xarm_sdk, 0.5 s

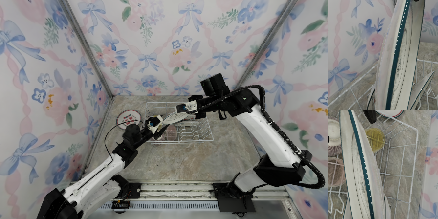R 303 -29 354, 38 57 -73, 82 15 55, 5. L 282 76 281, 66 -75 -4, -73 -63 -25, 55. Camera -49 75 796, 62 0 -78, 0 -100 0
right.set_servo_cartesian([302.6, -29.3, 354.3, 143.2, -24.2, 117.5])
right.set_gripper_position(42)
left.set_servo_cartesian([282.0, 75.6, 280.7, -98.6, -75.5, -130.3])
left.set_gripper_position(496)

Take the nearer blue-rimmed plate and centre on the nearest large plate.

right.set_gripper_position(0)
left.set_servo_cartesian([283.8, 74.8, 293.0, -90.2, -74.8, -138.4])
left.set_gripper_position(505)
